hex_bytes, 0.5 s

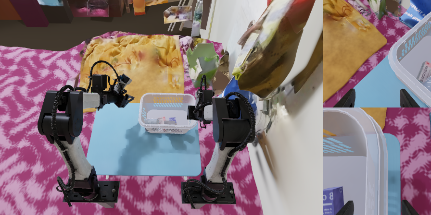R 172 859 532, -12 84 53, 99 15 -1, 54. L -159 787 593, 58 60 54, 69 -2 -72, 55. Camera 952, 1 83 55, 100 -1 0

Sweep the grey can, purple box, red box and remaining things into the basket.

9437E65E18037F77FE6B980080080080080080069C
